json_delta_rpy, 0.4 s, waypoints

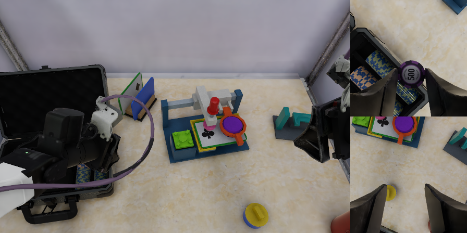R 267 -273 321, 71 32 -63, 42 -91 1, 52. L 333 165 130, 60 -43 -67, -58 -82 0, 38. Camera 8 5 719, 61 -2 -79, -1 -100 2

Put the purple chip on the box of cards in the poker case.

{"right": {"rotation": {"roll": 0.0, "pitch": 0.1, "yaw": 0.0}, "grip": 0.59}, "left": {"position": {"x": -35.3, "y": 146.0, "z": 17.1}, "rotation": {"roll": -2.4, "pitch": -4.4, "yaw": 37.0}, "grip": 0.00}}
